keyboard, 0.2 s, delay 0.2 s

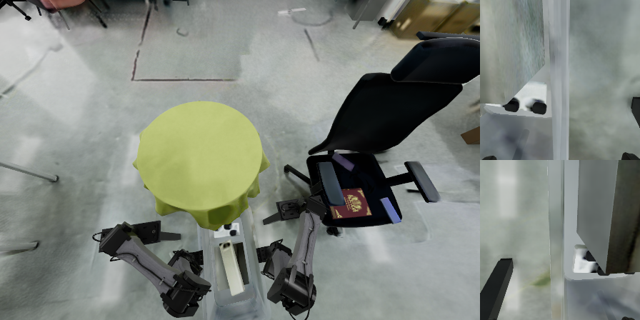R 228 1055 -77, -10 99 -9, -98 -11 -18, 79. L -158 1096 -106, 17 98 -6, -97 16 -17, 79. Camera 1473, 8 90 42, 100 -8 0

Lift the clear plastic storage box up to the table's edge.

R> r1 L> x1
